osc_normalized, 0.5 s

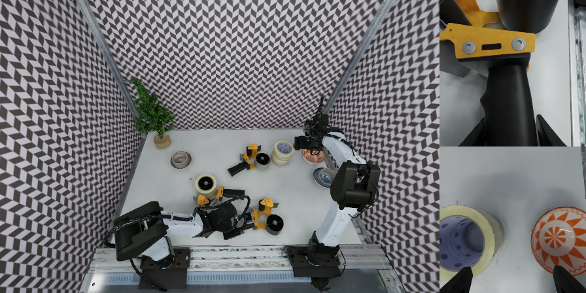R 477 -362 145, 46 -3 -89, -7 -100 0, 83. L 114 -11 29, 10 -67 -73, -99 -14 0, 47. Camera -115 77 881, 63 0 -78, -1 -100 -1

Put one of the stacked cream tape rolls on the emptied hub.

[0.108, 0.089, 0.006, 0.001, -0.017, 0.080, -0.47, 0.000, 0.000, 0.000, 0.000, 0.000, 0.000, 0.08]
